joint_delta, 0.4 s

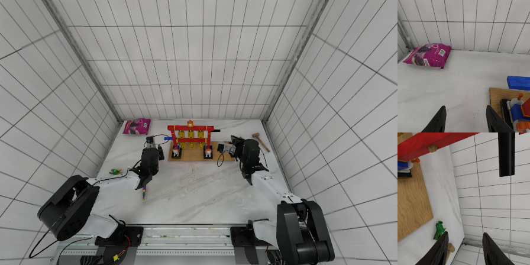R joints 5 76 37 21 -8 -79, 411 -238 183, 92 23 -32, 35 -15 92, 42. L joints -29 89 36 31 -37 -13, 402 193 136, 94 17 -31, 17 -98 -2, 51. Camera -47 -62 794, 64 1 -77, 0 -100 -1

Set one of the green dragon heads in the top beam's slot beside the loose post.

R472530574349475553510 L587445491346555422501
